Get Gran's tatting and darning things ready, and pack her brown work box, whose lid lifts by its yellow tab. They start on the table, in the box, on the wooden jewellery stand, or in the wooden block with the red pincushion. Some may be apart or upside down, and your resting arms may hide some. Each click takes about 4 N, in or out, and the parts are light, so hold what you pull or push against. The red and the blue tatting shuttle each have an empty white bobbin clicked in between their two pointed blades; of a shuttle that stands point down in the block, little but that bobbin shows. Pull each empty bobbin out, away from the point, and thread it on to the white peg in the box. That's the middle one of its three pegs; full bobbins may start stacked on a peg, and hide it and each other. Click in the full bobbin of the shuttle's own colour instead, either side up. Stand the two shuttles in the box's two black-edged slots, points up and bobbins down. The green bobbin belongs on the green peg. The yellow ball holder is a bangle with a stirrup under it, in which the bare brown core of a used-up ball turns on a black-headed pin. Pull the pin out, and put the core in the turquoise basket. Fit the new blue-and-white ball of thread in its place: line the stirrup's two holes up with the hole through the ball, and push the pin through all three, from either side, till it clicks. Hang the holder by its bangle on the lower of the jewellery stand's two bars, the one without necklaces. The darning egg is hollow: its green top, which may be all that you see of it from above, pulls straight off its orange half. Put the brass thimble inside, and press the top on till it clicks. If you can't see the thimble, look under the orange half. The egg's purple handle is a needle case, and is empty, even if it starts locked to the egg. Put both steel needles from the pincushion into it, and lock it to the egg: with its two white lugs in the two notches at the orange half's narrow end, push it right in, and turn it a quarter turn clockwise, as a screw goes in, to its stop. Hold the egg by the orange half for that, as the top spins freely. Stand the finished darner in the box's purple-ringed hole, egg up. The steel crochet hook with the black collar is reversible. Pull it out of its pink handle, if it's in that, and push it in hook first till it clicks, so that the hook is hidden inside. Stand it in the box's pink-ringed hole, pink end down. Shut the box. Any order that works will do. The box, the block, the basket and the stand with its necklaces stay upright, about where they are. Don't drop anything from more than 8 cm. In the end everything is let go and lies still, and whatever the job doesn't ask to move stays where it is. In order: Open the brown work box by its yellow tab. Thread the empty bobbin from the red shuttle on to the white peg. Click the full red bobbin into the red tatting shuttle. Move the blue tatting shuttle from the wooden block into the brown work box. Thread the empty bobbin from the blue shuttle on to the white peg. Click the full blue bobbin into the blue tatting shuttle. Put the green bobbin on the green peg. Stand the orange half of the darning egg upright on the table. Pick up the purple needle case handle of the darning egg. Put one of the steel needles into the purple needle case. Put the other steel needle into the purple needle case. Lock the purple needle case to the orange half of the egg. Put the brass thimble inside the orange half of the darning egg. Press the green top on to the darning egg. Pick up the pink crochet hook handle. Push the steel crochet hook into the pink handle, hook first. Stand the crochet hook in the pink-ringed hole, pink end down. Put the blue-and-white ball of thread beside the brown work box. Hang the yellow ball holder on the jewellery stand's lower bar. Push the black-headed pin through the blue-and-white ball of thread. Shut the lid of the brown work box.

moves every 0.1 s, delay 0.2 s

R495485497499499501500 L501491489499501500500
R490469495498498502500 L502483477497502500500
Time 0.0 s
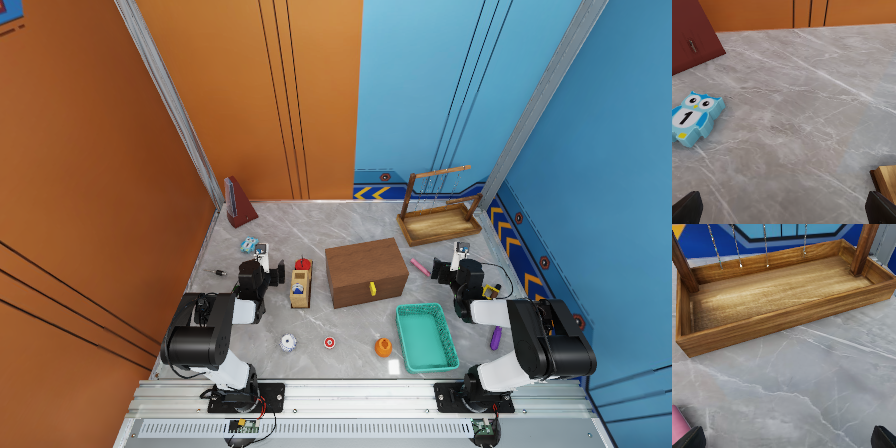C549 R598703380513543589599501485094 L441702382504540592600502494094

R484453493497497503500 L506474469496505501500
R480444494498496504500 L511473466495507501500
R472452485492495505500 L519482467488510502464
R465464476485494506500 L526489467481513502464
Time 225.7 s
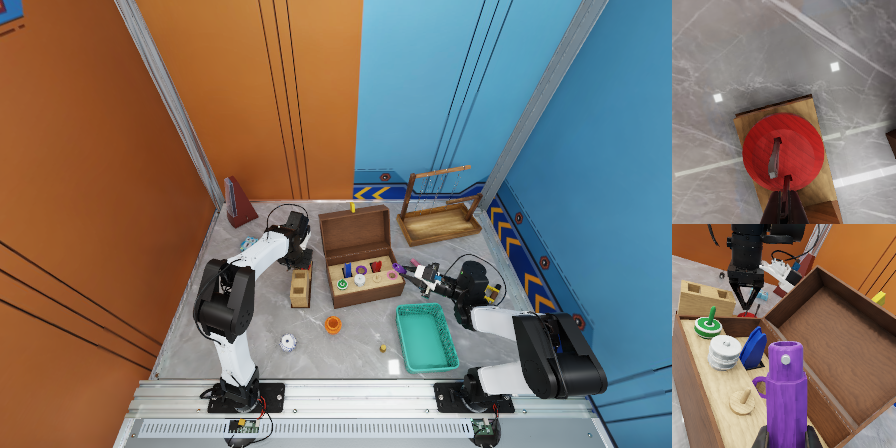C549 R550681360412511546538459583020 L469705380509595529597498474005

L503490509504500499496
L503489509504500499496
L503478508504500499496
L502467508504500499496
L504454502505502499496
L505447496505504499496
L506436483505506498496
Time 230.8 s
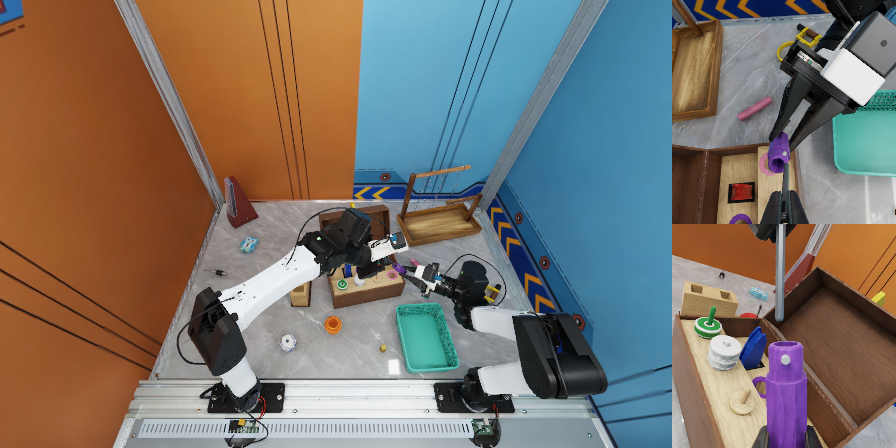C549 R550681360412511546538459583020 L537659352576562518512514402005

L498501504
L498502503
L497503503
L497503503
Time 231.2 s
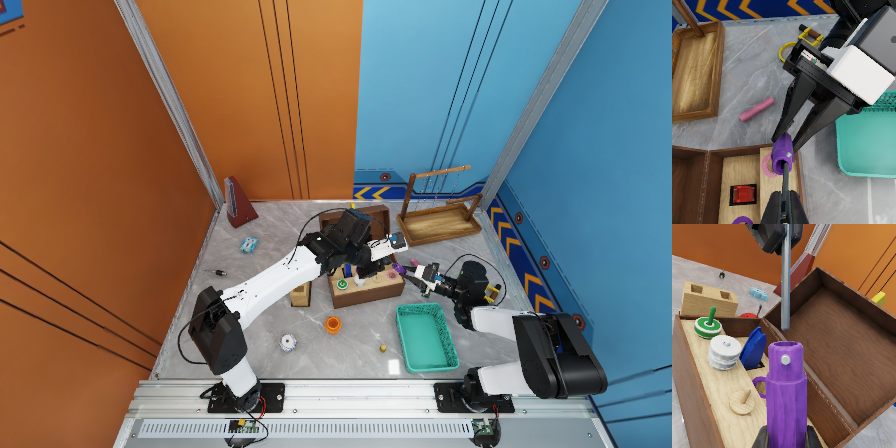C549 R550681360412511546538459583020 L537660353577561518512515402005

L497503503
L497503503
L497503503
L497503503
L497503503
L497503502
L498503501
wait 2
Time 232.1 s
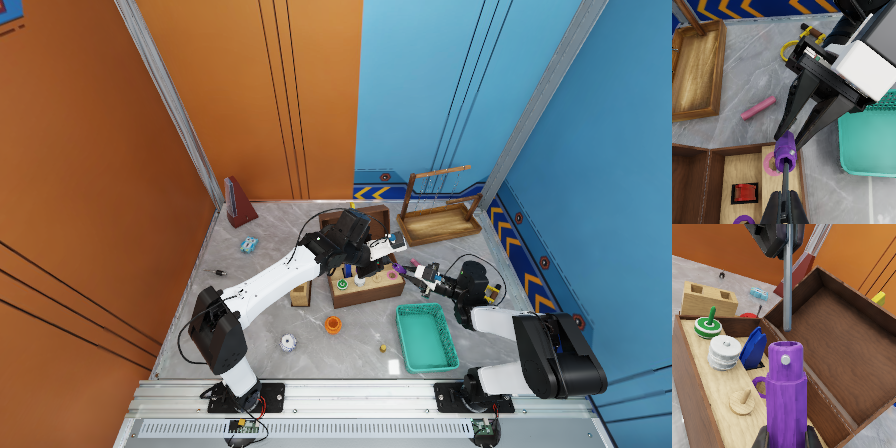C549 R550681360412511546538459583020 L537660354577562519512515402005

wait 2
L502501499
L504502498500501500496
L505504499
L505505499
L505506500
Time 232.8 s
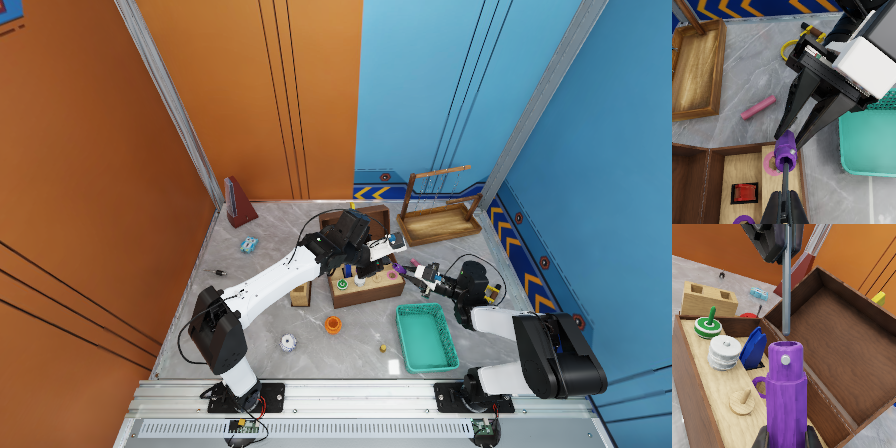C549 R550681360412511546538459583020 L537661354577561519512515402005

L504506500
L505506500
L506508500
L506507499
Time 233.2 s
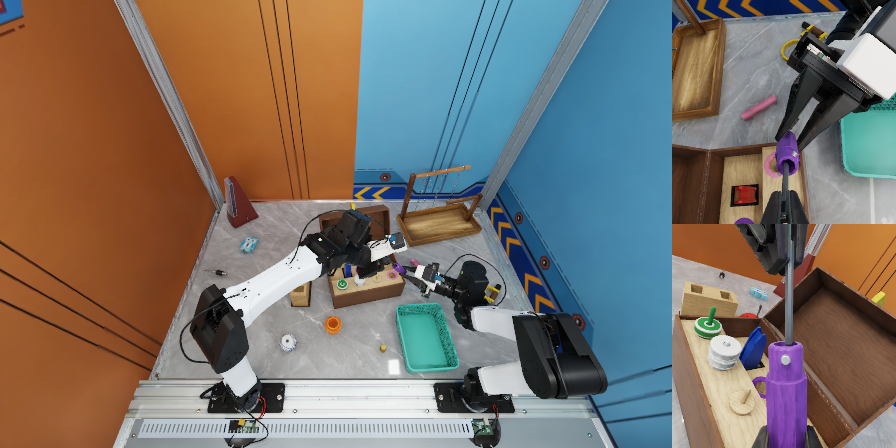C549 R550681360412511546538459583020 L537662355577561519512515402005

L506508500
L507508500
L507508500
L506507499
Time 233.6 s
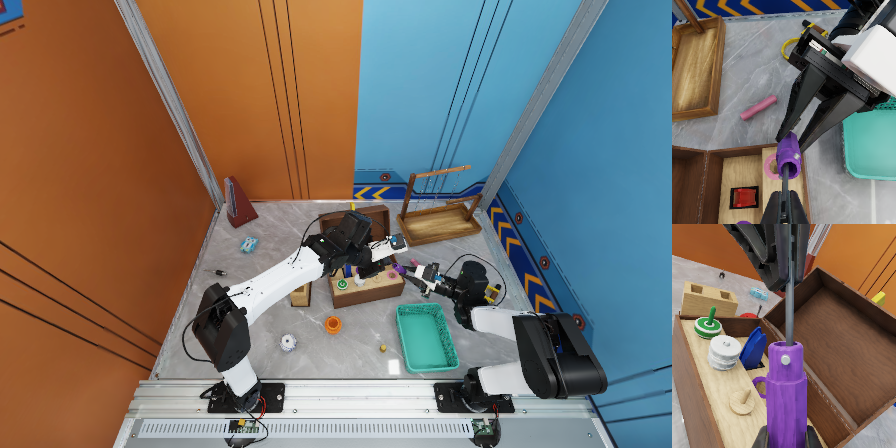C549 R550681360412511546538459583020 L538664355577561519512515402005

L506507500
L507507500
L508509500
L506509499
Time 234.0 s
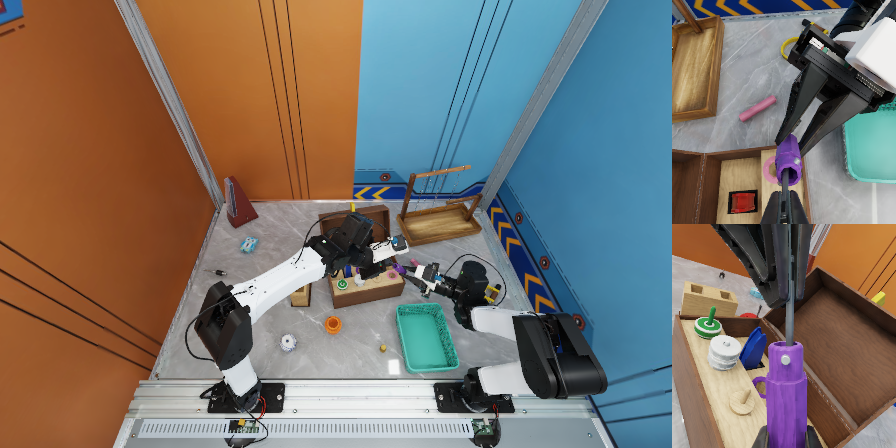C549 R550681360412511546538459583020 L539665356577561519512515402005

L504506499
L503503500
L503501500
L503502500
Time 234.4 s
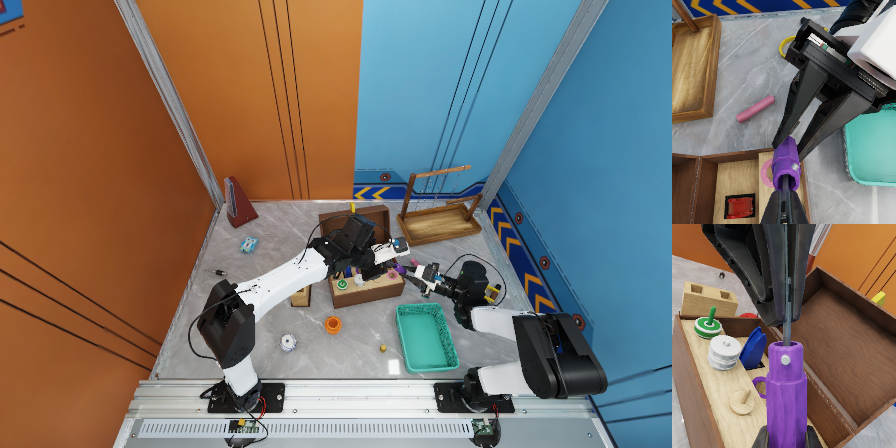C549 R550681360412511546538459583020 L540667356577561518511515402005

L503502499
L502502499
L502502499
L502502499
L502502499
L502502499
L502502500
L501502500
hold
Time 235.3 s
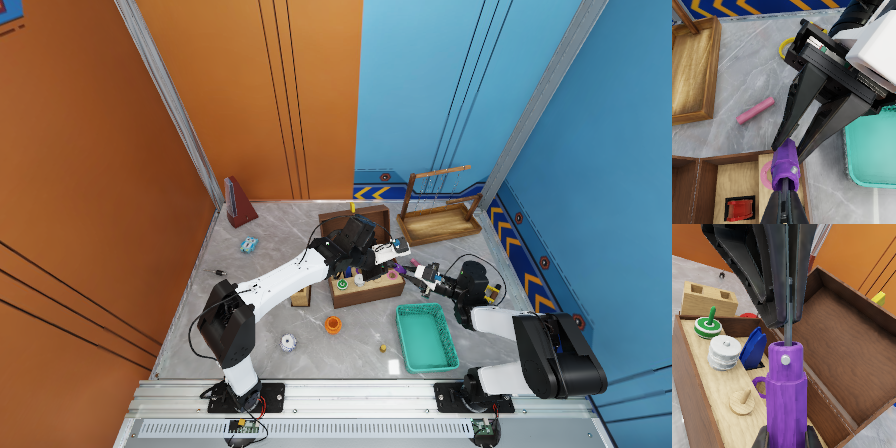C549 R550681360412511546538459583020 L541667355577561518511515402005

hold
hold
L500499501500499500514
L500499501500499500512
L500499501500499500509
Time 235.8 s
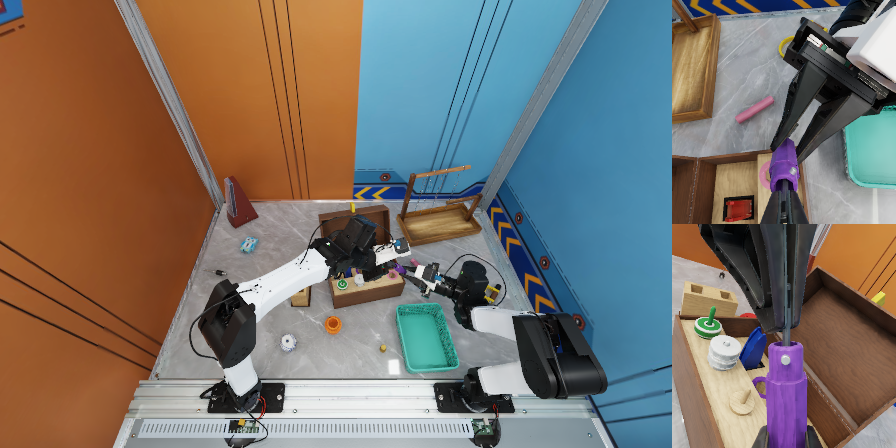C549 R550681360412511546538459583020 L541668355577561518511515402006

hold
L499499501
L499498501
L490489500500498500500
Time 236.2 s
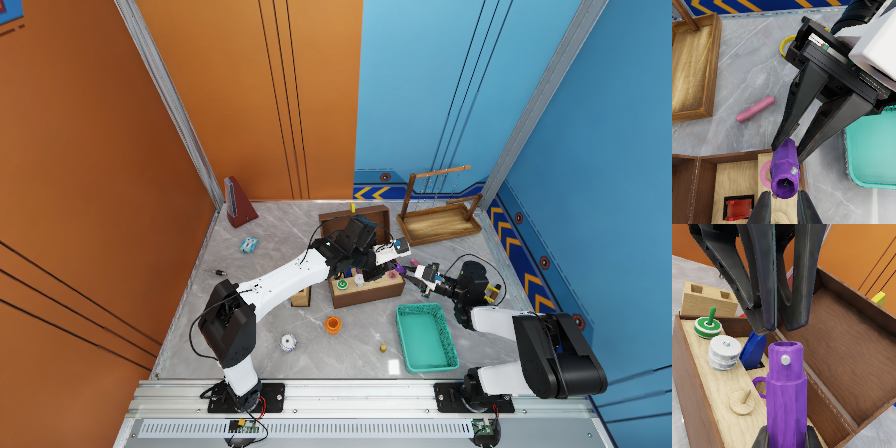C549 R550681360412511546538459583020 L541668356576562519512515402016

L481481499499496501500
L466485502493488503500
L453487504489479505500
L438492510484468506500
L428502511480461507500
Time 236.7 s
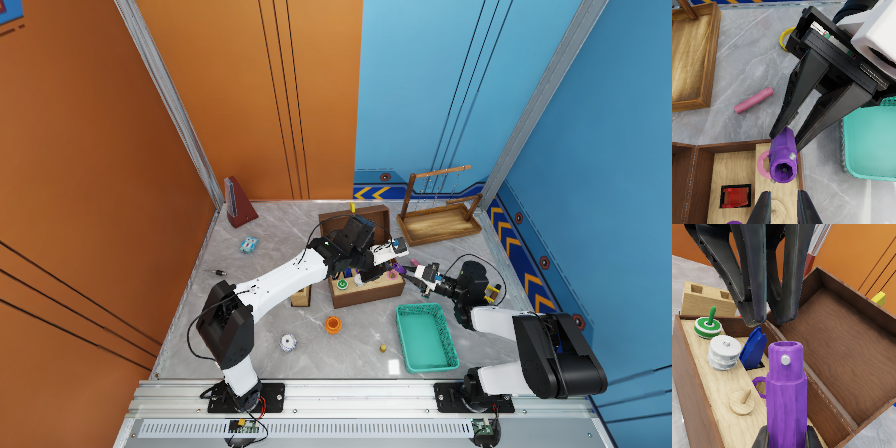C549 R550681360412511546538459583020 L537668356574564520517511402016

L420513511476454509508
L415519512474450510508
L413520513475447509505
L411521512477445509500
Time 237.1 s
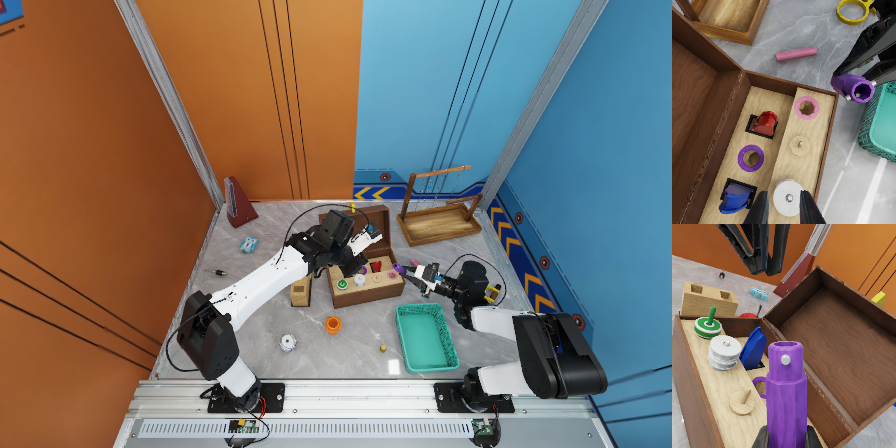C549 R550681360412511546538459583020 L518668361560573533551497414021

L411522514479444509500
L414523515481443509500
L421526520484445509500
L429530526486447510500
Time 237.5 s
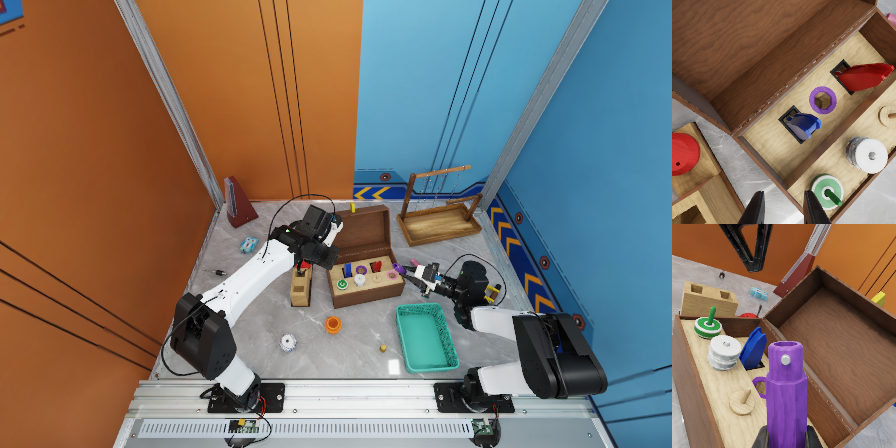C549 R550681360412511546538459583020 L494675368533585541588487454023

L448531531489455509500
L461527533493462508500
L475522528496473506500
L482518524498480505500
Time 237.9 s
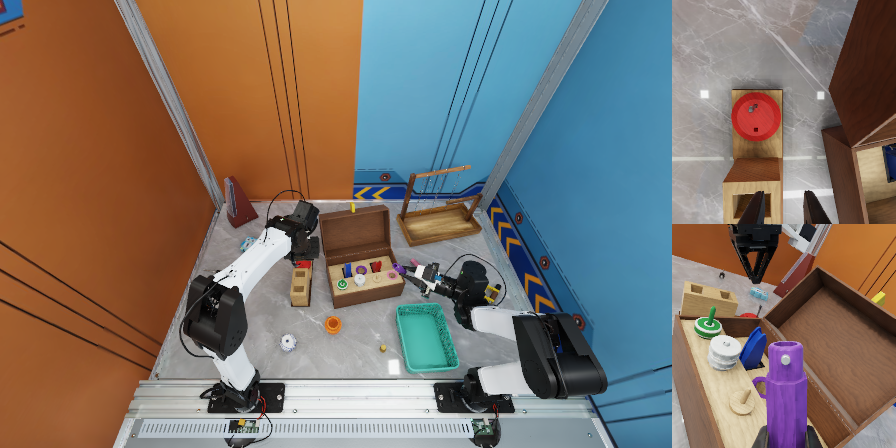C549 R550681360412511546538459583020 L475687378506593537600492504023

L486515517500487504500
L488514514501492503500
L490507509502495502500
L490503505501496502500
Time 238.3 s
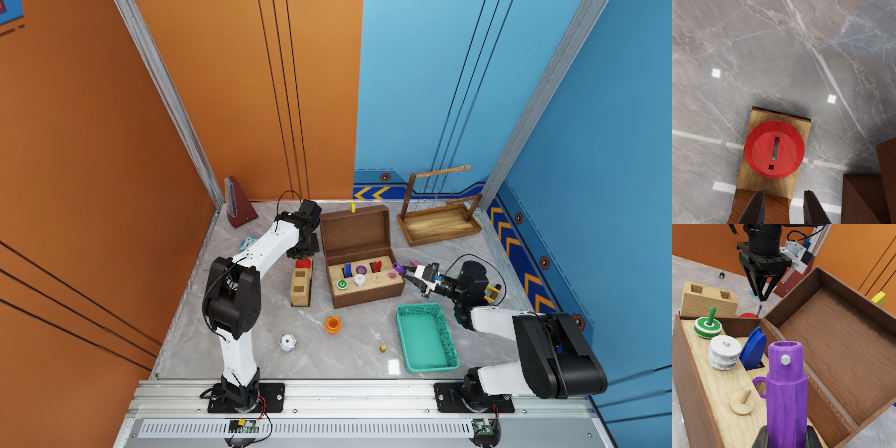C549 R550681360412511546538459583020 L472695385496594534597496522023

L490502500499497503500
L490502498498498503500
L490502497498498503500
L490502497498498503500
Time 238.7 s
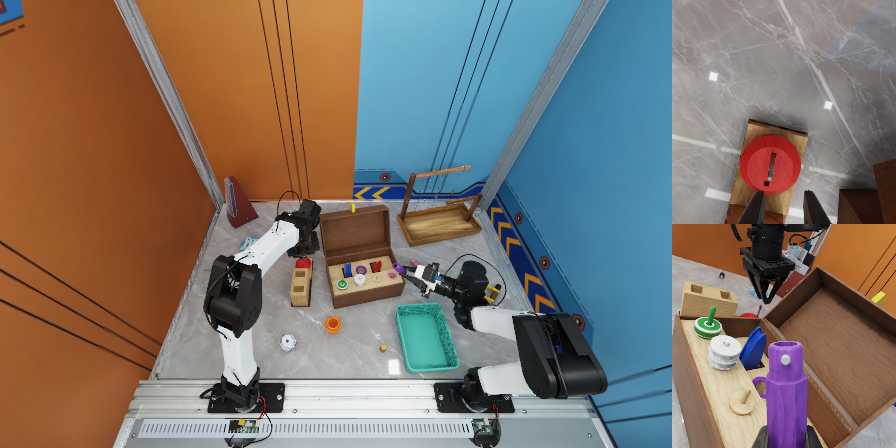C549 R550681360412511546538459583020 L472696388497593537597494524023

L490502497498498503500
L490502497498498504500
L490502497498498504500
L491502496498498503500
L492503496498498503500
L492503496498498503500
L492503496498499503500
L493503496497499503500
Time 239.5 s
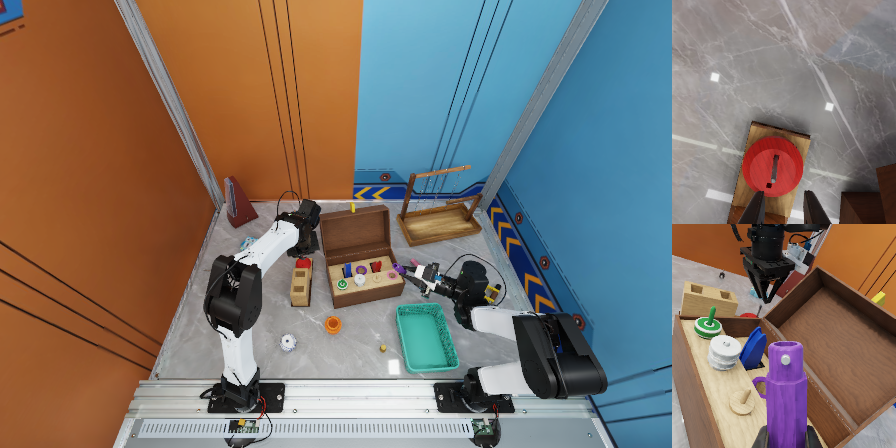C549 R550681360412511546538459583020 L472696388496593537597495524023

L493502496498499502500
L493502496498499502500
L493502496498499502500
L493502496498499502500
L494502496498499502500
L494501497498499502500
L496501497
L496501497
L496500497
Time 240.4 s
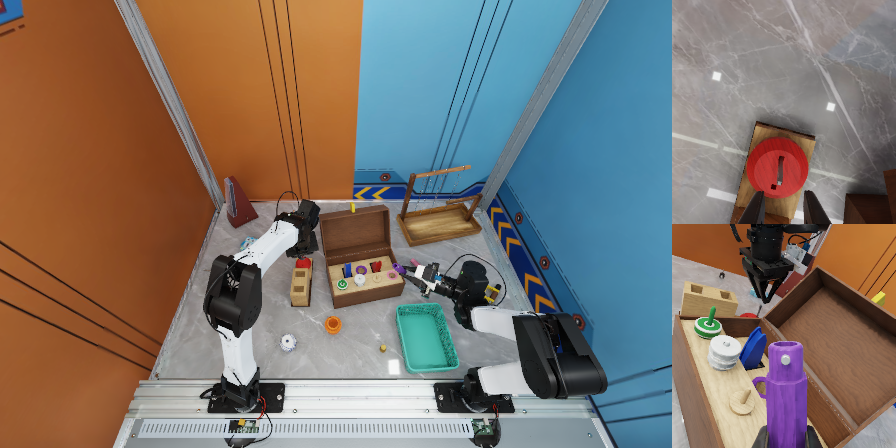C549 R550681360412511546538459583020 L471696388495593537597495525023

L497501497
L497501497
L497508500
L496515504
L496519506
L497520508499499500500
L498513506
L500505505
L501501503501501500477
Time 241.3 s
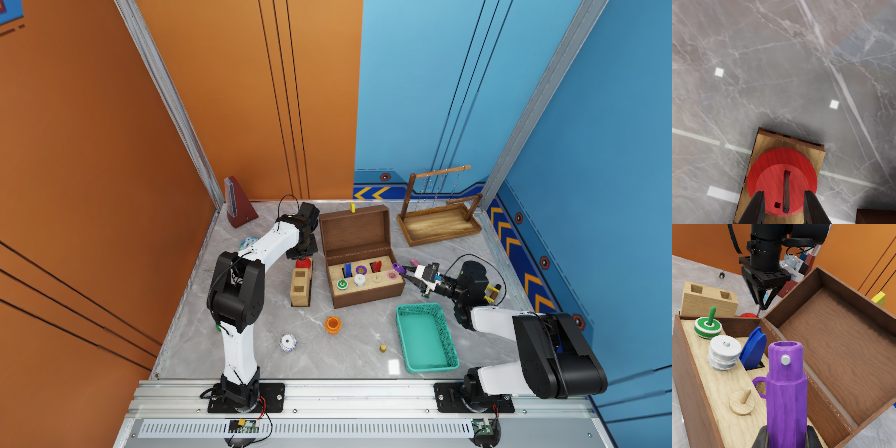C549 R550681360412511546538459583020 L469702389494594534596497527023

L501500502500501500477
L501501501500501500492
hold
hold
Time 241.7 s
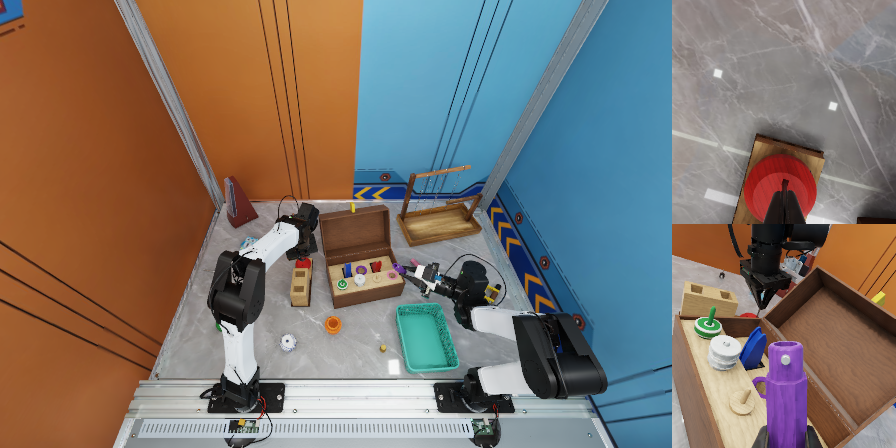C549 R550681360412511546538459583020 L469702390494593535596496527003

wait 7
L500495500
L500489500
L502477499500501500498
L505465498500502500498
L514455492502509498498
L523450486503516496498
L534441477505526494498
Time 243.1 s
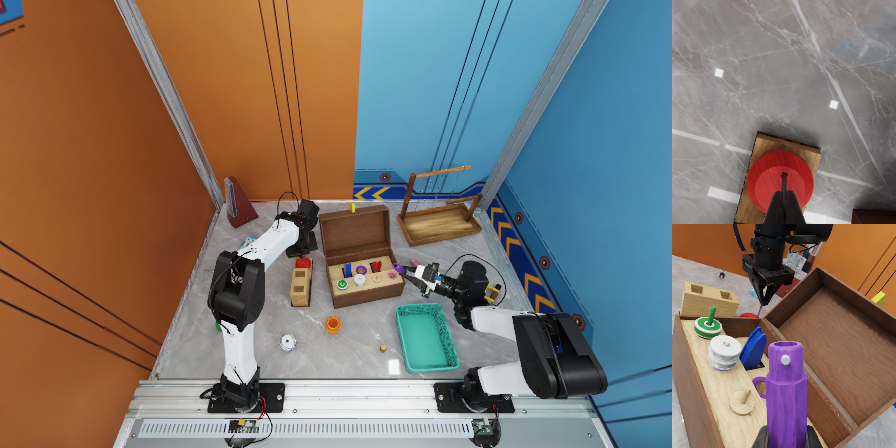C549 R550681360412511546538459583020 L470698390494594535597497526003

L544428470508533492498
L552418466511540490498
L556416463513544489498
L559422460514548490498
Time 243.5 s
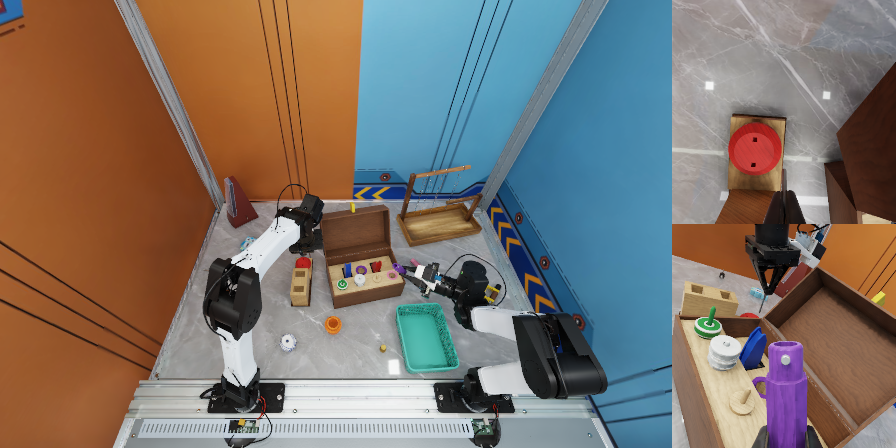C549 R550681360412511546538459583020 L479687385506593537600493502003

L561429456515550490498
L565438453518554490498
L567442450521556489498
L568448452525556487498
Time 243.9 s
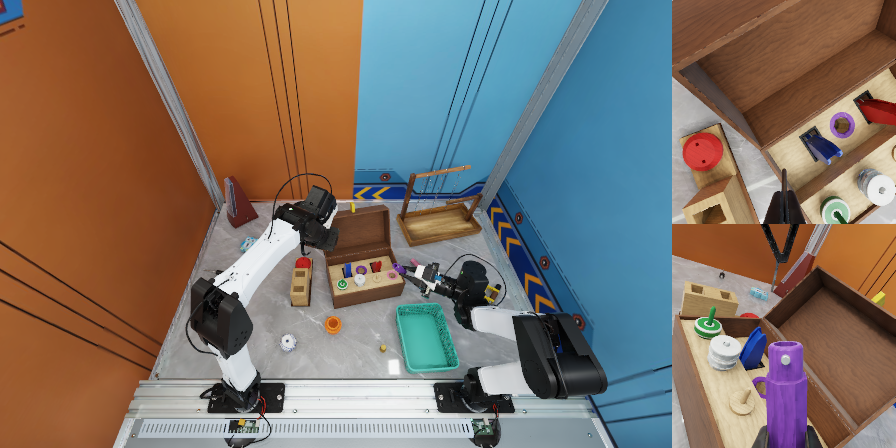C549 R550681360412511546538459583020 L497667375531586540589488457003

L568453454527555485498
L562463458527551485498
L557468462527546485499
L547473470524538485498
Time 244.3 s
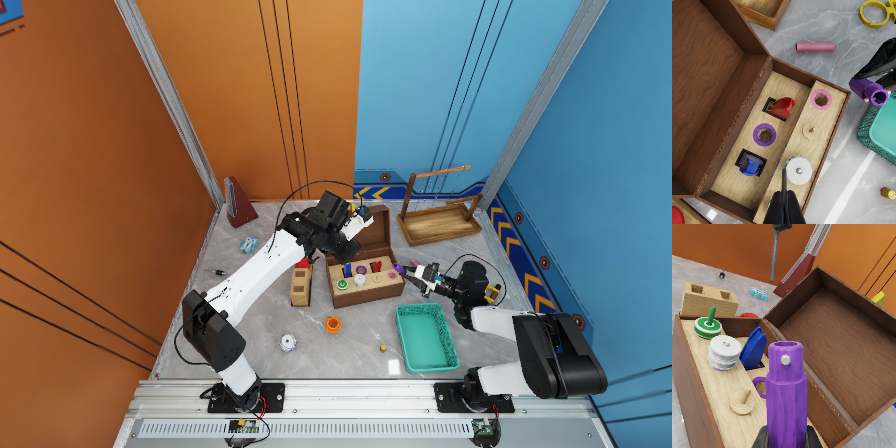C549 R550681360412511546538459583020 L517658362558576530553493416003

L540473475521531486499
L531477485516521487498
L526485492512513489499
L518488494507508491498
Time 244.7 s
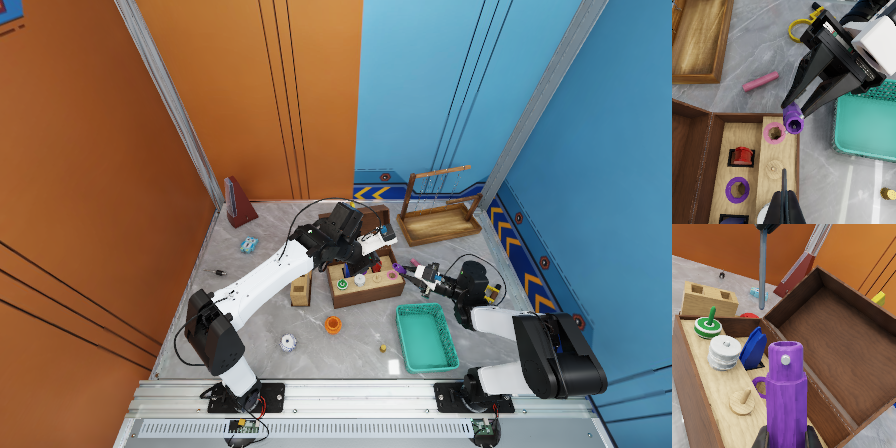C549 R550681360412511546538459583020 L530658354572567519521506402003

L512488495505505493499
L509485495503504493499
L507486495502504494499
L506488493502504495499
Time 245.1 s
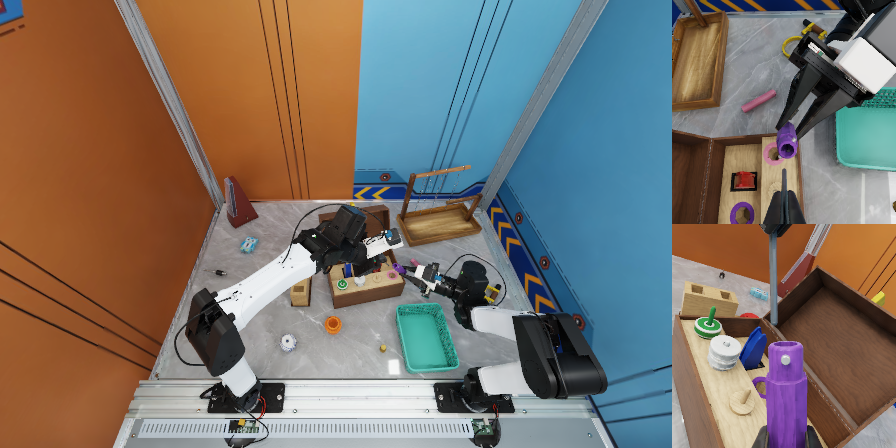C549 R550681360412511546538459583020 L534658354575563519515512402003

L505488493501504495499
L505488493501504495498
L505488493501504495499
L505489493501503496499
L505488493501503496499
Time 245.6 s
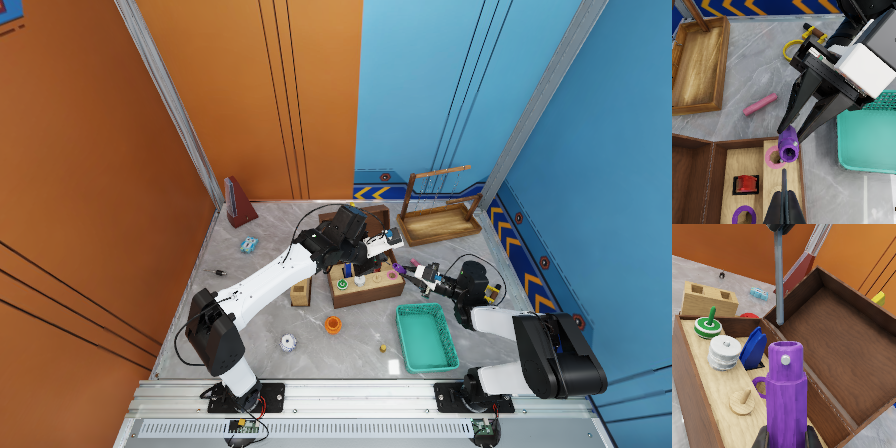C549 R550681360412511546538459583020 L534658354576562519515513402003

L505488493501503496499
L505489494501503496499
L504489494501503496499
L504489494501503496499
L505489494501503496499
L504488494501503496499
L505488494501503496499
L505489494501503496499
L504488494501503496499
L504489494501503496499
L505489494501503496499
L505489494501503496499
L505489494501503496499
L504488494501503496499
L504489494501503496499
L504489494501503496499
L504489494501503496499
L504489494501503496499
L504489495501502496499
L504489495501502496499
L504489495501502496499
L503490495501502496499
L503490495501502496499
L503491495501502497499
L502491495501502497499
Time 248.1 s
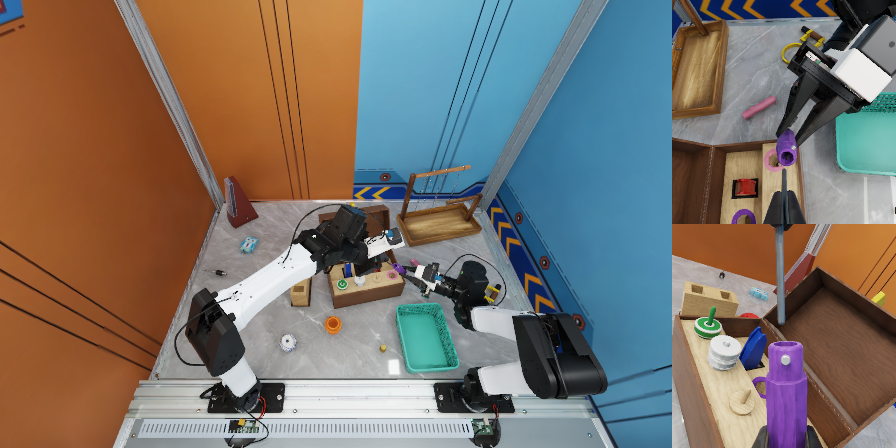C549 R550681360412511546538459583020 L535657354577561519514513402003

L501491495501502497499
L501491495500502497499
L501491496500501497499
L501491496
L501492496
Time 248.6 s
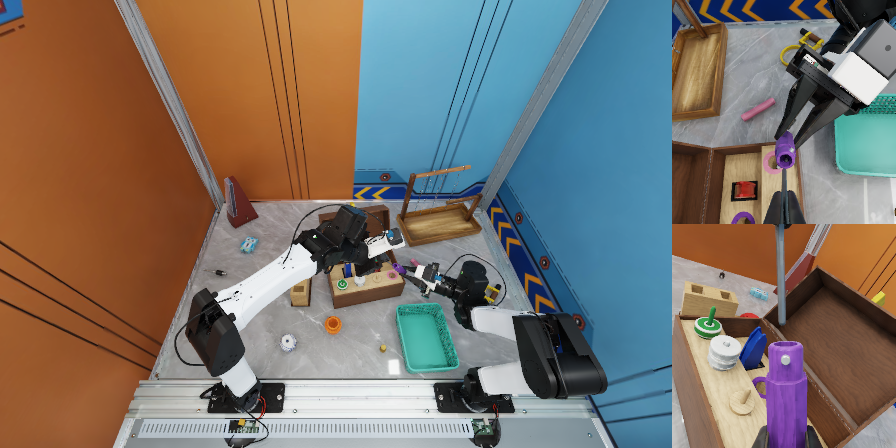C549 R550681360412511546538459583020 L535657353577561518513513402003

L501492496
L503496498
L505501500
L505501500
L504500499
L504498499
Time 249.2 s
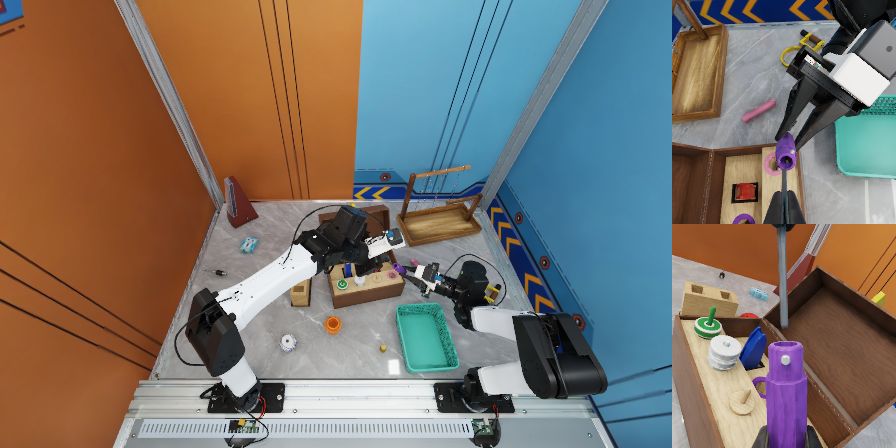C549 R550681360412511546538459583020 L536657354578560518513513402003

L503498498
L503499498
L503499498
L503499498
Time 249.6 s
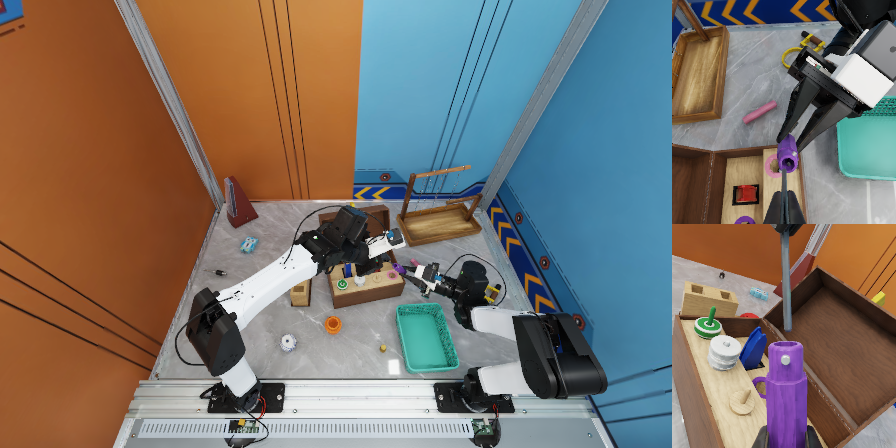C549 R550681360412511546538459583020 L536657354578559519513514402002

L503499497
L502499497
L502499497
L502499498
L502499498
L502498498
L502499498
L502499498
L502499498
L502499498
L502499498
L502499498
L501499498
L501499498
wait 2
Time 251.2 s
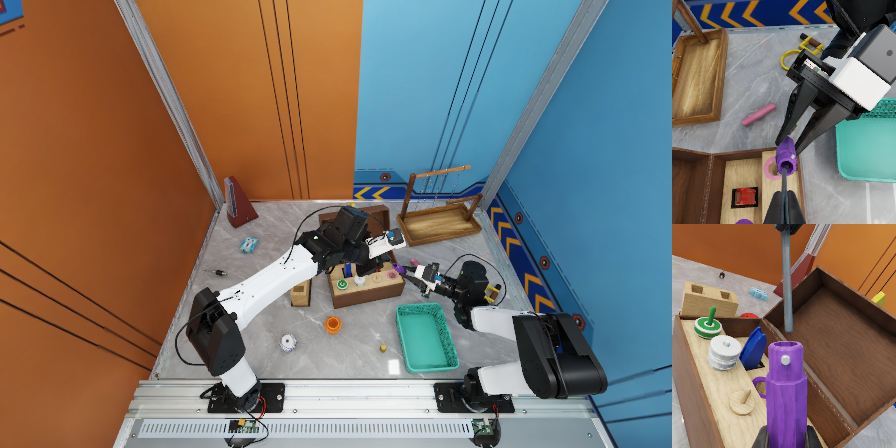C549 R550681360412511546538459583020 L537657354579559518513513402002

L502501499
L502503500
L503504500
L503505501
L504505502
L504505502
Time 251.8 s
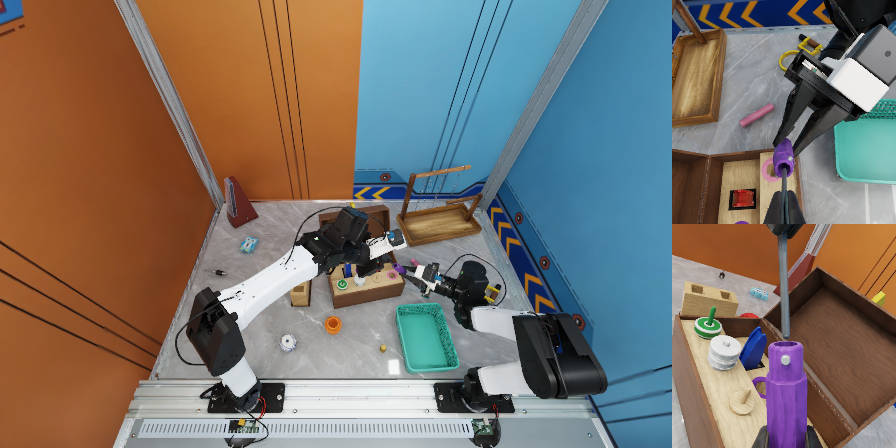C549 R550681360412511546538459583020 L537658353579559518513513402002

L503504502
L502503501
L503504502
L504506502
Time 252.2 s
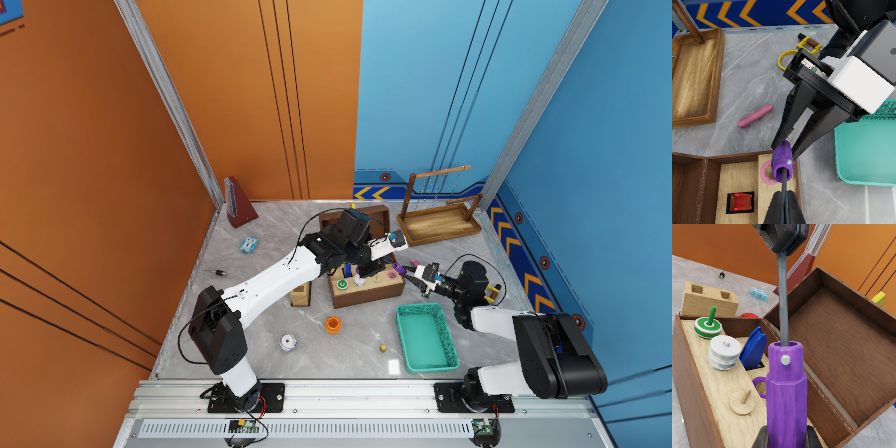C549 R550681360412511546538459583020 L538659353579559517512513402002

L504507503
L504508503
L504507504
L505507504
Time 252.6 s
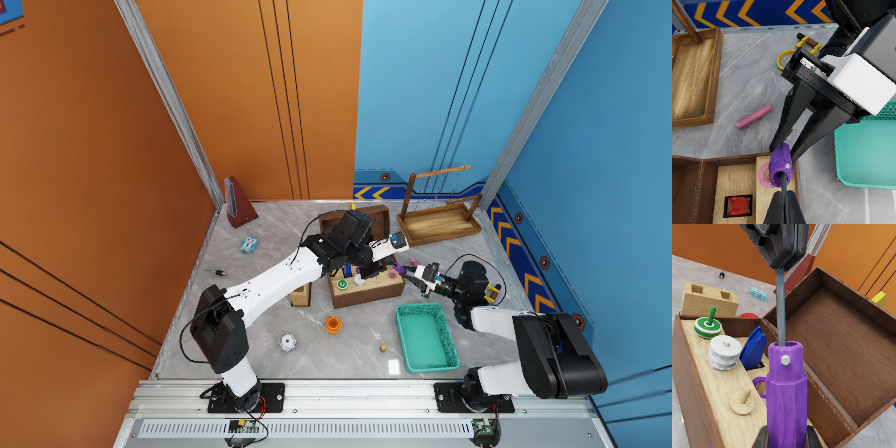C549 R550681360412511546538459583020 L539661353579559517512512401002

L505507504
L505508504
L504508504
L503506504
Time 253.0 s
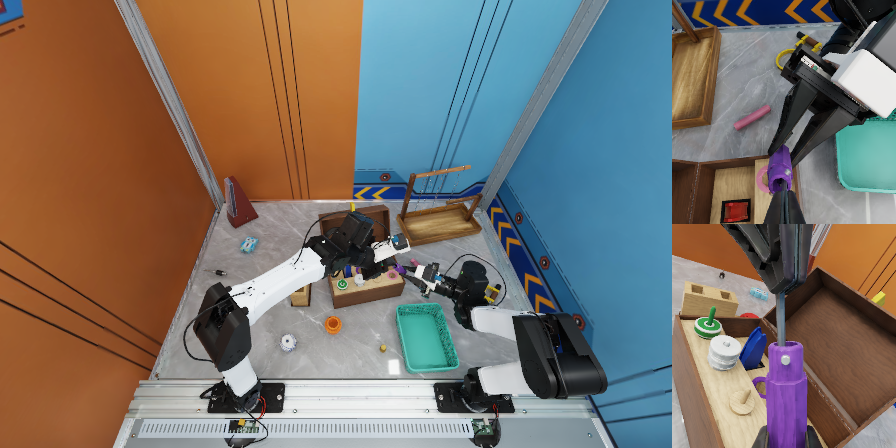C549 R550681360412511546538459583020 L541663354579558517512512401002

L502504503
L500502503
L500501502
L500501502
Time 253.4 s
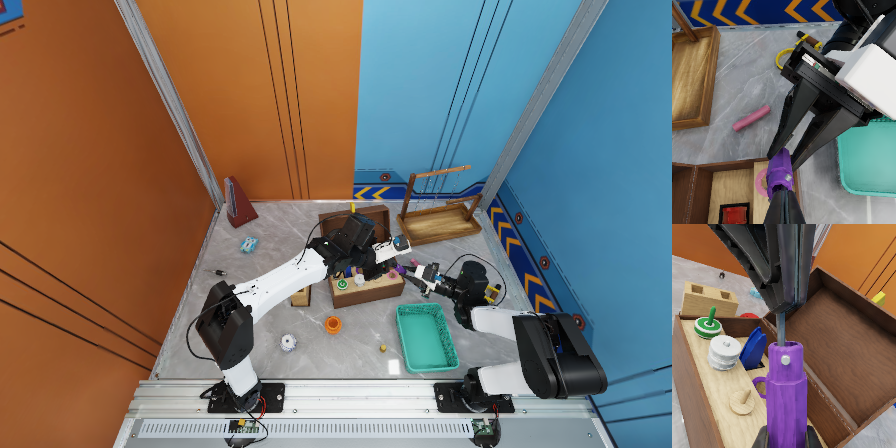C549 R550681360412511546538459583020 L542665354580558517512512401002

L500501502
L500501502
L500501502
L500501502
L499501502
L499501502
L499501502
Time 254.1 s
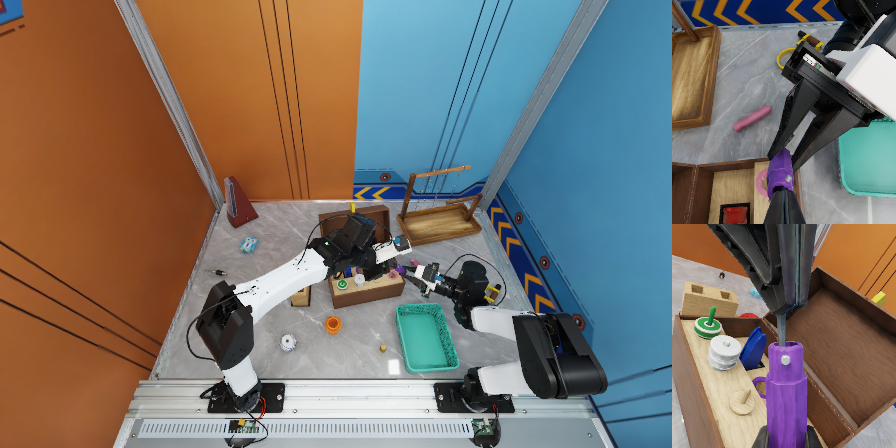C549 R550681360412511546538459583020 L542665354579558517512513402002

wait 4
L499500501500500501514
L499500501500500501512
L499500500500500500509
hold
L496495501
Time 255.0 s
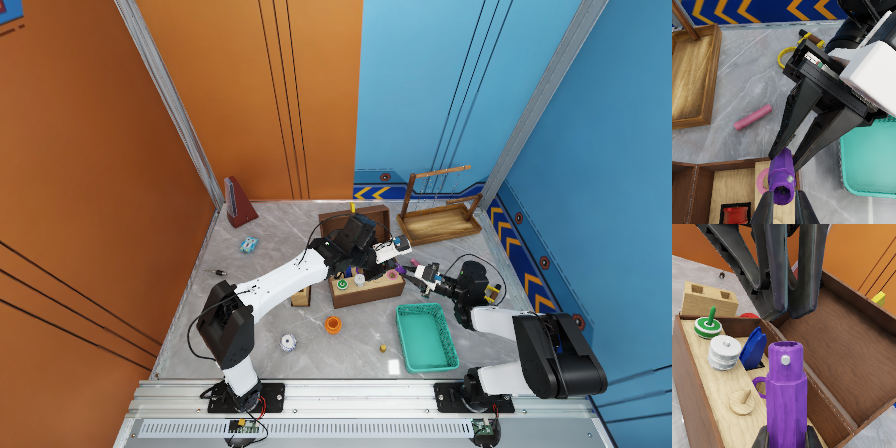C549 R550681360412511546538459583020 L542665355579559517512513402014

L493492502
L485489496503502503500
L478486491505504507500
L467498482510511516500
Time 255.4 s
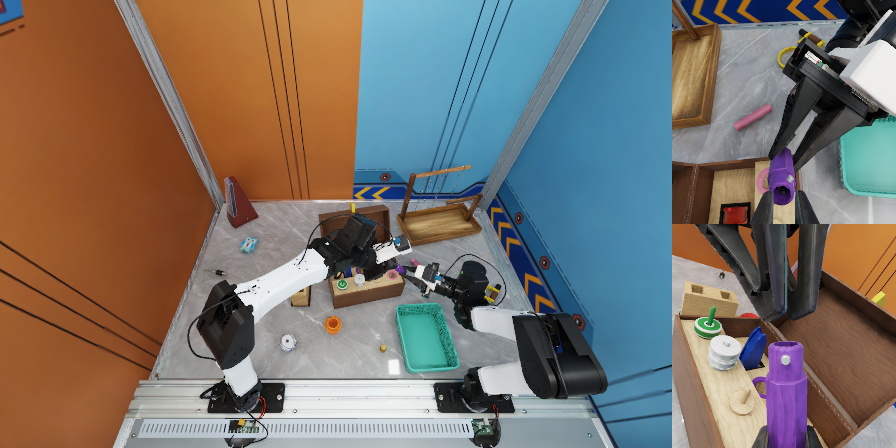C549 R550681360412511546538459583020 L542666355579559517512512402014

L459506475516517523500
L450518469520527531540
L444530466521533537540
L437542463519540542540
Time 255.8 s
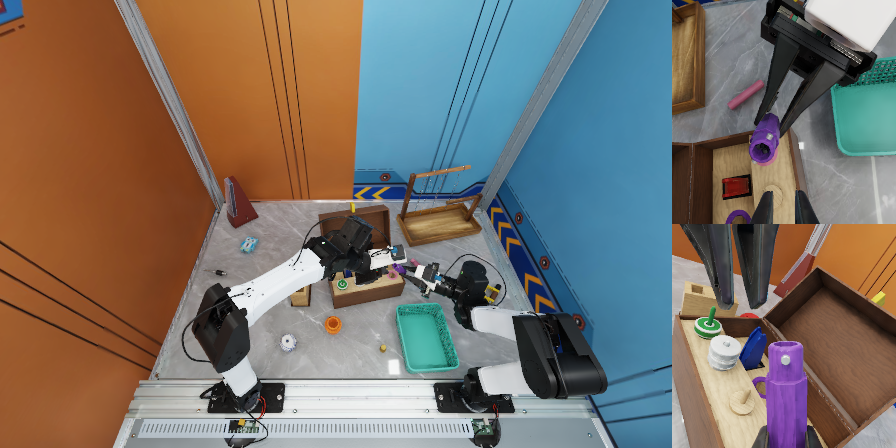C549 R550681360412511546538459583020 L535669351571569515500521402023

L434548460517545544531
L434546460513549543522
L435541461510550541507
L441533465506548536500
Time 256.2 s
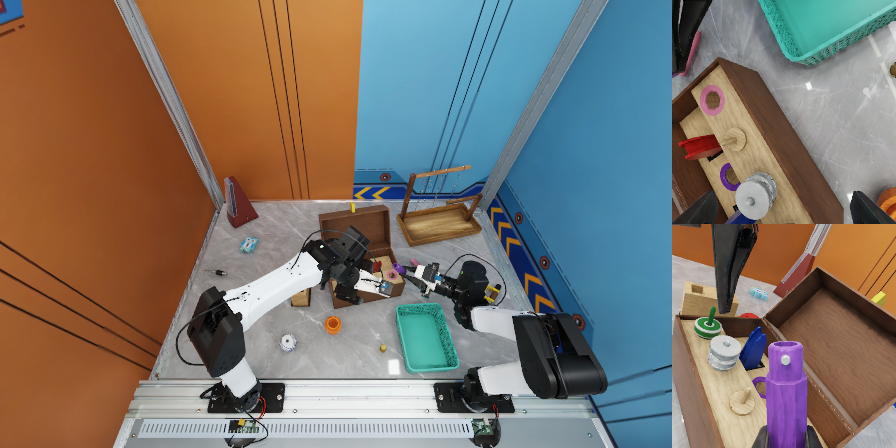C549 R550681360412511546538459583020 L520682342544589509457530415079

L445530468502545532500
L454525474499538526500
L461523478497532522500
L472523483497522516500
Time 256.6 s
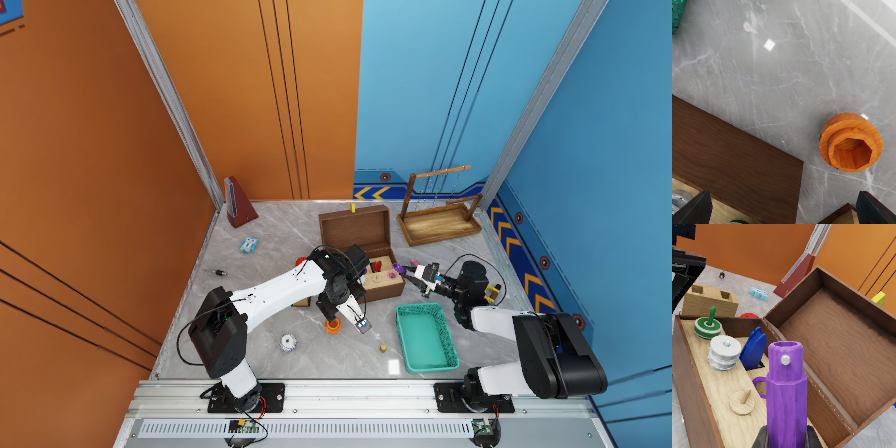C549 R550681360412511546538459583020 L506693334516599503418515445083

L479526486496514512500
L485518490496508508500
L490509493497505505500
L493501495498503503500
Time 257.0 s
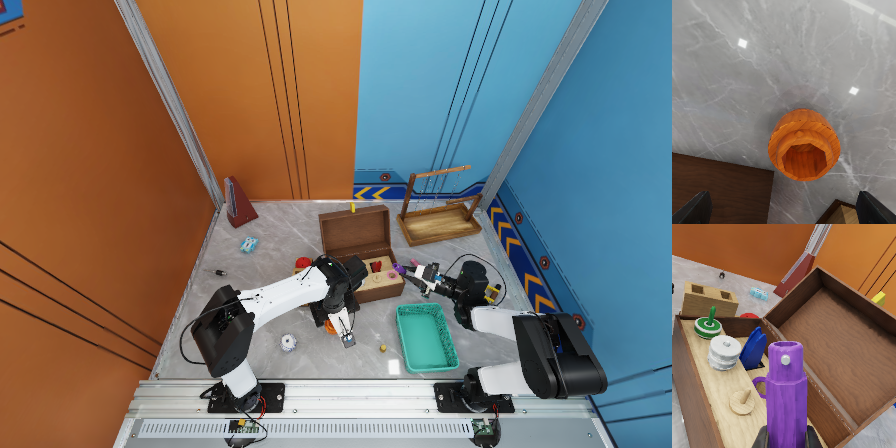C549 R550681360412511546538459583020 L500701330503600500407503462083

L492499494498502503500
L491499492497502503500
L490499492497502504500
L490499491497502504500
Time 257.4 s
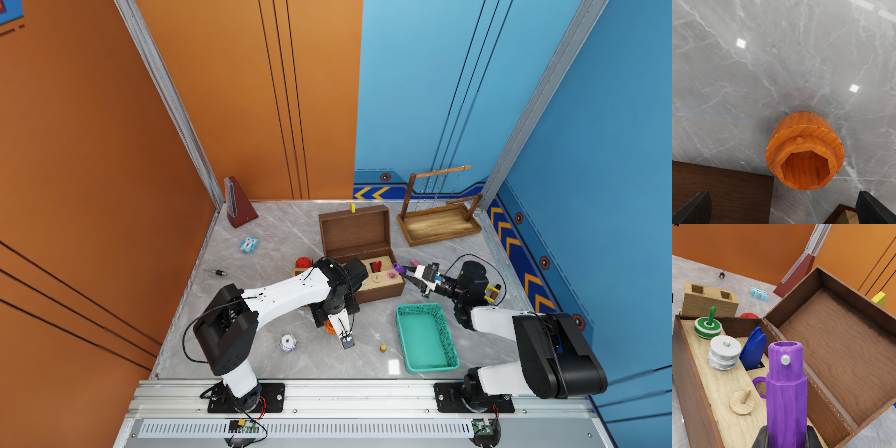C549 R550681360412511546538459583020 L500703331503600501407503464083

L490499491497502504500
L490499491496502504500
L490499491496502504500
L490499491496502504500
L490499491496501504500
L490499491496501504500
L491499491497501503500
L491499492497501503500
L491499492497501503500
L492498492497501503500
